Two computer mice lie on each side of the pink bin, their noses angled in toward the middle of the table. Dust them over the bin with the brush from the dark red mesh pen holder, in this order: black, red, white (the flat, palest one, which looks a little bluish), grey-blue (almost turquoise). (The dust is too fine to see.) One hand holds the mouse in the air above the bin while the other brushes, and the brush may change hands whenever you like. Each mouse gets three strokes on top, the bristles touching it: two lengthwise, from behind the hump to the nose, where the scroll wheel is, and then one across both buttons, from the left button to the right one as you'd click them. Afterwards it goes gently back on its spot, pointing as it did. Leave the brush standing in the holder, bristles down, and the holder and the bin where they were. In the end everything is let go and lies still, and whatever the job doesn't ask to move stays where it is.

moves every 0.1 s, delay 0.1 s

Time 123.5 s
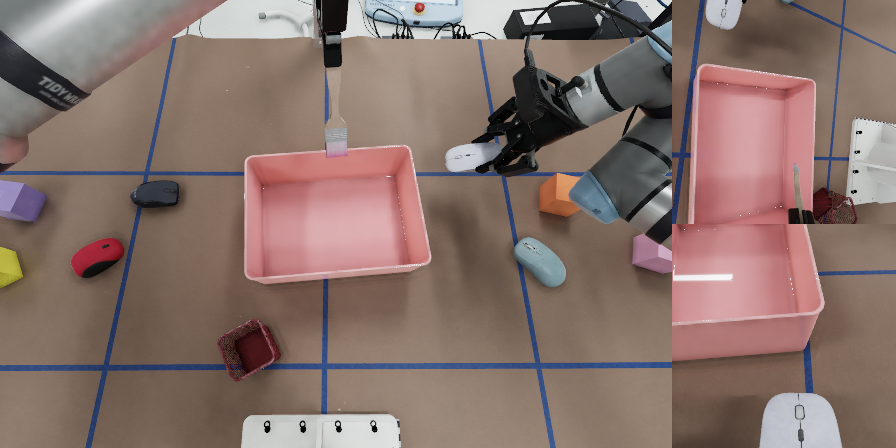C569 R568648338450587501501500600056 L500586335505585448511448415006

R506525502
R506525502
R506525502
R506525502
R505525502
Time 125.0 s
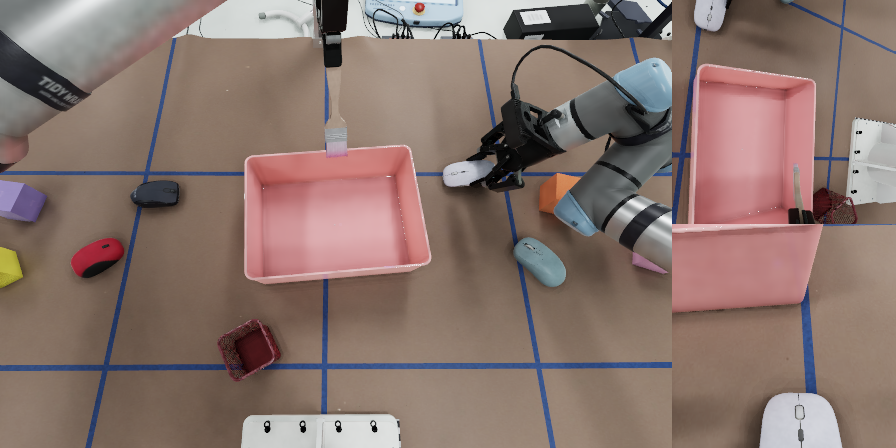C569 R573667339450587501501500600056 L500586335505585448510448415006

hold
R499500500499500500518
R500500500499500500518
R500494500499500500518
R500489500500500500518
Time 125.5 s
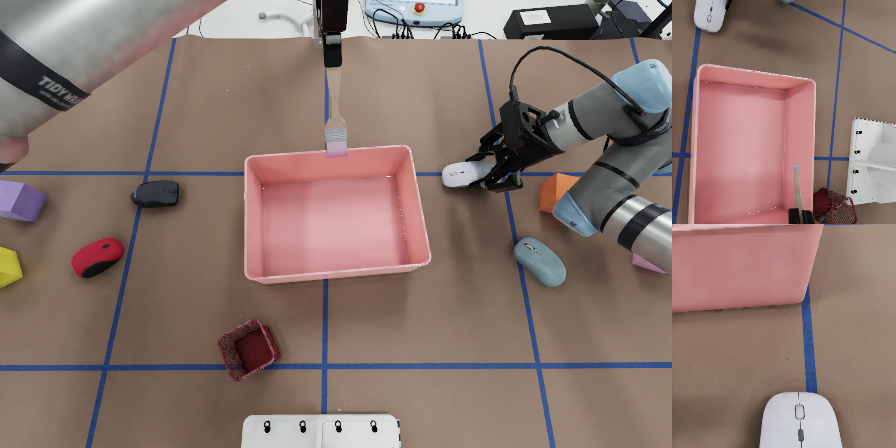C569 R573668339450587501501500600056 L500586335505585448510448415006

R501483500500500500518
R501479501501500500505
R502477501
R502476501
R502476501
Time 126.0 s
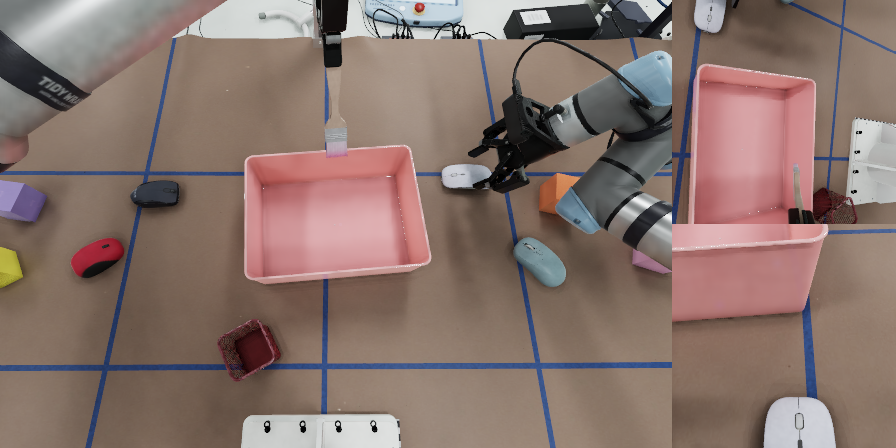C569 R572664339450587500501500600074 L500586335505585448510448415006

R502475501
R502475501
R502475501
R502475501
R502476501
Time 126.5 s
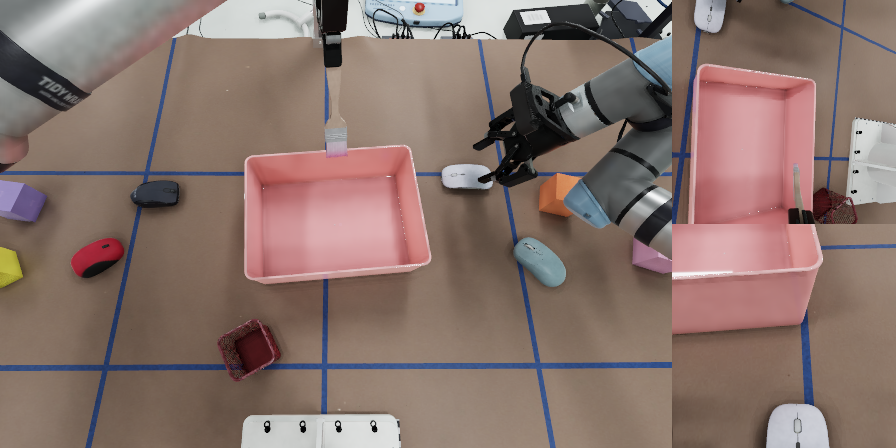C569 R572657339450587501501500600074 L500586335505585448510448415006

R502481501
R502487500
R502491500
R502495500
R501496501
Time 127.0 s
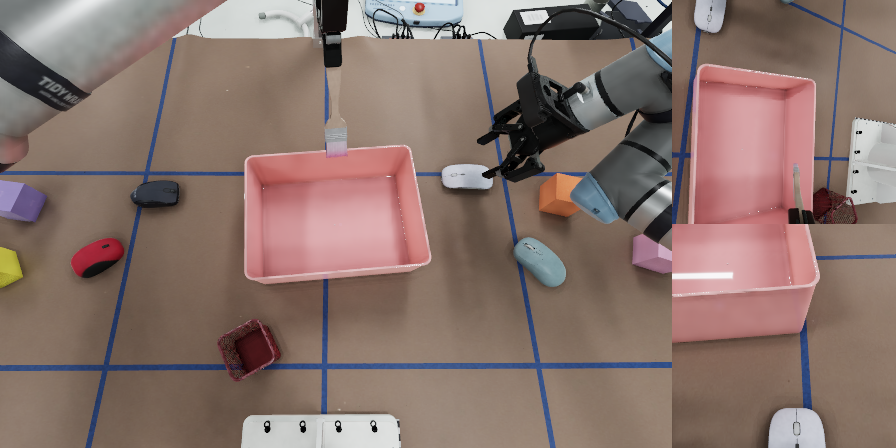C569 R572652339450587501501500600074 L500586335505585448510448415006

R501497501
R501498501
hold
hold
hold
